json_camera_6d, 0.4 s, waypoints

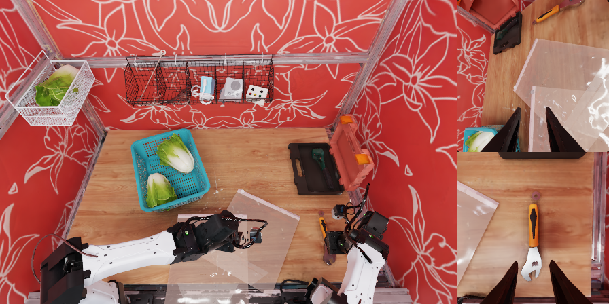R 357 299 826, 0 25 97, 100 0 0, 48. L 32 239 783, 54 3 84, 4 100 -7, 39. Camera 913, -1 -61 -79
{"right": {"position": [0.357, 0.299, 0.826], "rotation": [-0.001, -0.968, 0.251, 1.000, -0.002, -0.004], "gripper": 0.048}, "left": {"position": [0.032, 0.239, 0.783], "rotation": [0.841, -0.072, -0.536, 0.042, 0.997, -0.068], "gripper": 0.039}}

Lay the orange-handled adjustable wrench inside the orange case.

{"right": {"position": [0.358, 0.314, 0.884], "rotation": [-0.003, -0.969, 0.249, 1.000, -0.007, -0.014], "gripper": 0.049}, "left": {"position": [0.032, 0.239, 0.783], "rotation": [0.840, -0.072, -0.537, 0.042, 0.997, -0.068], "gripper": 0.040}}
